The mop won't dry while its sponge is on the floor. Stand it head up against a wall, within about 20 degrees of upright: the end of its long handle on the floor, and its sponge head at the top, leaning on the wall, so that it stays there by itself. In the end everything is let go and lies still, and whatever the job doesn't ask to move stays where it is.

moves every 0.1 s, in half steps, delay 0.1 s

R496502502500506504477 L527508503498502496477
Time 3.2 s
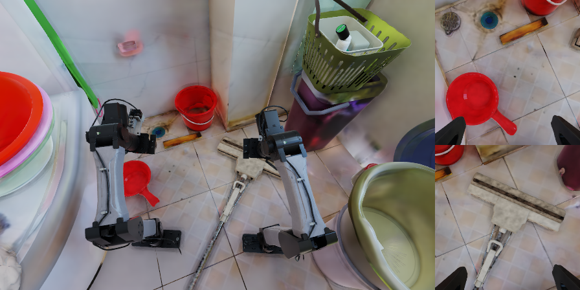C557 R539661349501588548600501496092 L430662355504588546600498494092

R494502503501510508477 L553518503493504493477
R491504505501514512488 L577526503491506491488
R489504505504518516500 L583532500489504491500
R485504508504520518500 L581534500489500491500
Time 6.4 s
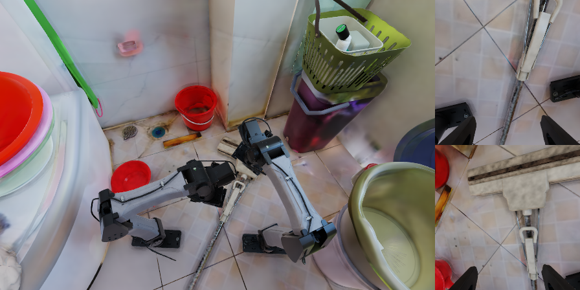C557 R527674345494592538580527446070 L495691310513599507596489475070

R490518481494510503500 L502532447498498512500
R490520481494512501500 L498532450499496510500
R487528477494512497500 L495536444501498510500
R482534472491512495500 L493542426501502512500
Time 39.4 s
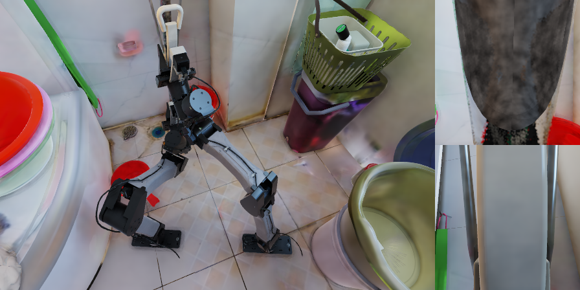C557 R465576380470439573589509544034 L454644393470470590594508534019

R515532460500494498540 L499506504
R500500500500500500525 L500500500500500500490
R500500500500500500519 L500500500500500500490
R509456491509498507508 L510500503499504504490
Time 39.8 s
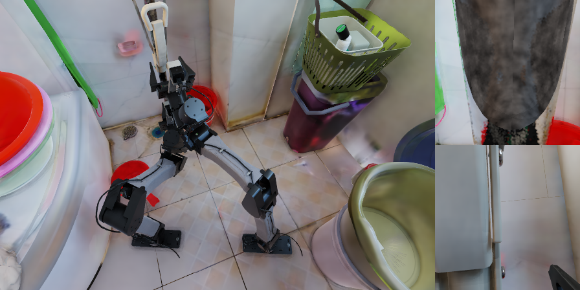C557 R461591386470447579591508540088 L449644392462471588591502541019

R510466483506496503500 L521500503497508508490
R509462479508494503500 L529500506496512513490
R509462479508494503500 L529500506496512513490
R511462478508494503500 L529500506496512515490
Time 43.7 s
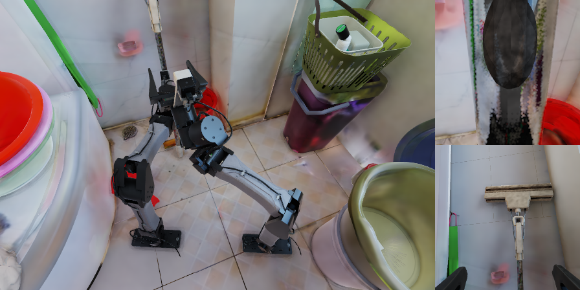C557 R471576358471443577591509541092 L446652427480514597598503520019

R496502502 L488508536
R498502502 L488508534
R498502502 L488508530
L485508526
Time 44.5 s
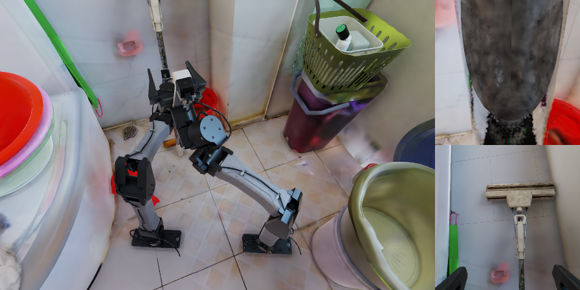C557 R470577358470444577591508541092 L446653429480516597598503519019

L485508524
L485508524
L485508524
L485508524
L485508524
L485508524
L485506524
L500506518501506506540
L516502512501512506540
L514498498501510506540
L504494485501506508522
L503488457503502510516
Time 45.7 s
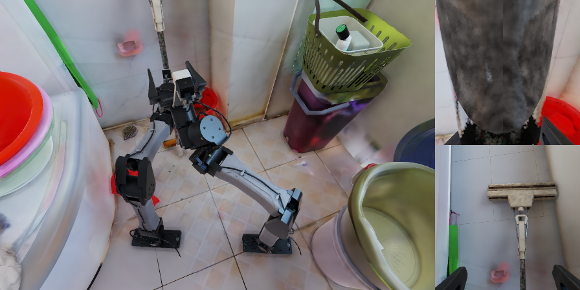C557 R470577358470444577591508541092 L449654429484517597599501516067

L503480429503500510506
L498460434507500509500
L493420428517498508500
L487400429525494505500
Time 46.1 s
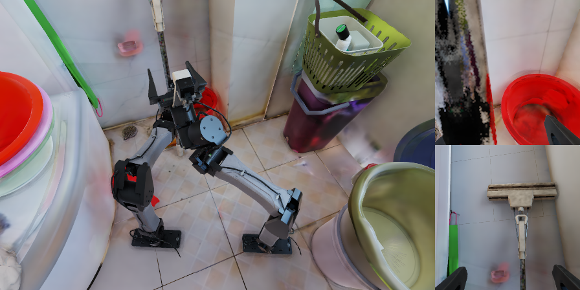C557 R470577358470444577591508541092 L453663422488526596599504511078

L485408425523492505500
L484418437521492505500
L479428448519490506500
L476436457519490506500
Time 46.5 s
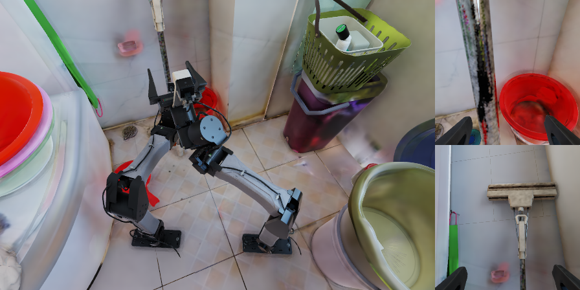C557 R470577358470444577591508541092 L455657412490523597599503510078

L475438461519490508500
L473436465519490506500
L474432469519490506500
L474430471519490506500
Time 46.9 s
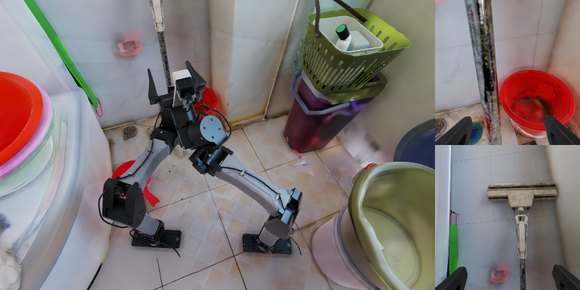C557 R470577358470444577591508541092 L456657408489524596599504510078

L476434471519492506500
L476436469519492506500
L474438473519492506500
L473438481519490506500
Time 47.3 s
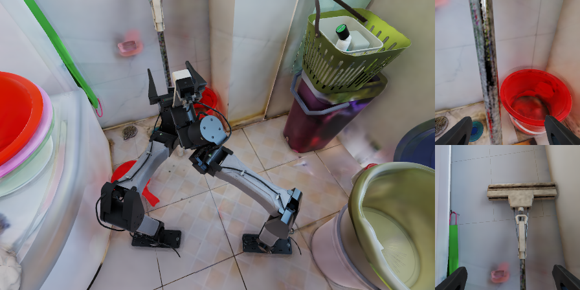C557 R470577358470444577591508541092 L457657405489524597599504510078

L472438485519490506500
L472440487519490506500
L472440487519492506500
L474438489519492506500
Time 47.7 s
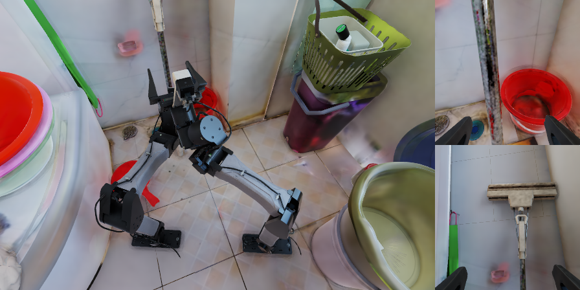C557 R470577358470444577591508541092 L456656404488524596599504511078

L477442491519494504500
L481454496517494504500
L490470501512496502500
L494486503506498501500
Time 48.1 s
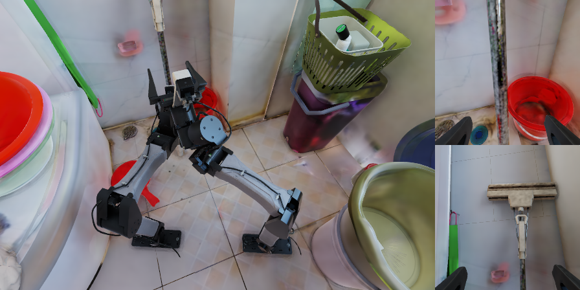C557 R470577358470444577591508541092 L454650402486517597599505514078

L496496502
hold
hold
hold
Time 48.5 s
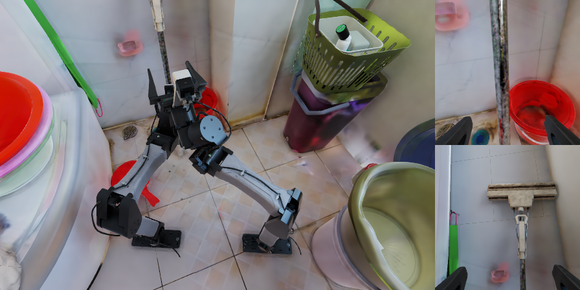C557 R470577358470444577591508541092 L454648402485515598599505514078

L498504502
L500504502
hold
L502504502
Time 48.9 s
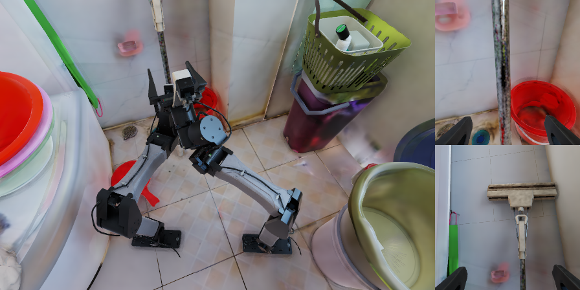C557 R470577358470444577591508541092 L454648403485515598599505515078

L502504502
L502504502
L502504502
hold
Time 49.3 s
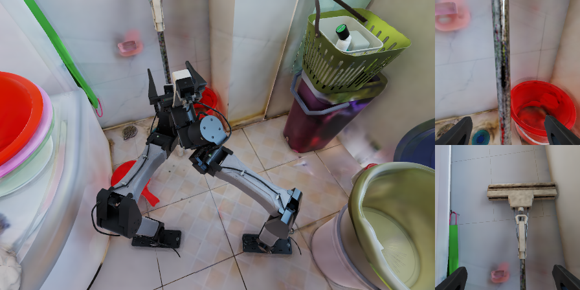C557 R470577358470444577591508541092 L454648403485515598599505515078

hold
hold
hold
hold
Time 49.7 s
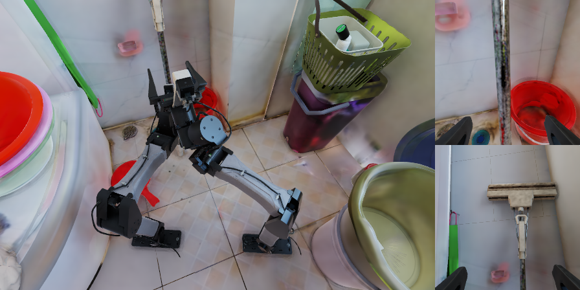C557 R470577358470444577591508541092 L454648403485515598599505515078

hold
hold
hold
hold
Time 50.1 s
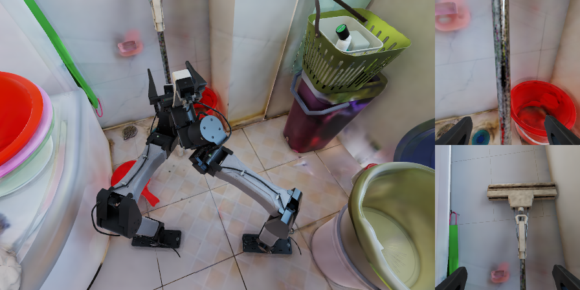C557 R470577358470444577591508541092 L454648403485515598599505515078

done
